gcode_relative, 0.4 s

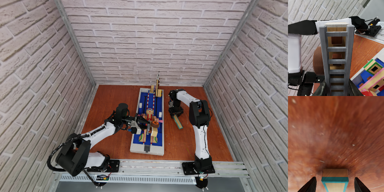R 371 -212 17, -26 -8 -96, 30 -95 0, 56. L 194 28 217, -17 -98 -14, -60 21 -77, 31. Camera -118 50 890, 63 1 -78, 2 -100 1

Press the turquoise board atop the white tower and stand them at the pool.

T1 G91 G1 X-0.5 Y0.2 Z-0.3 A-0.1 B0.2 C-0.1 S0.0
T2 G91 G1 X0.0 Y0.0 Z0.0 A0.0 B0.0 C0.0 S0.0
